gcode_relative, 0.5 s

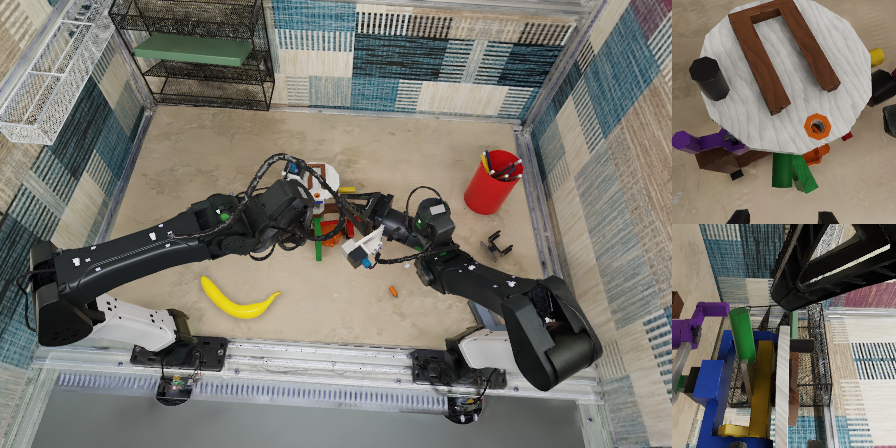R 267 -36 236, 40 92 0, 0 0 100, 27. L 235 55 244, 66 -26 -70, -32 -95 5, 31. Camera -184 -28 946, 49 1 -87, 6 -100 2

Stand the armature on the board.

T1 G91 G1 X0.2 Y-0.2 Z0.1 A0.0 B0.0 C0.0 S27.5
T2 G91 G1 X0.3 Y-0.1 Z0.0 A0.0 B0.0 C0.0 S31.3
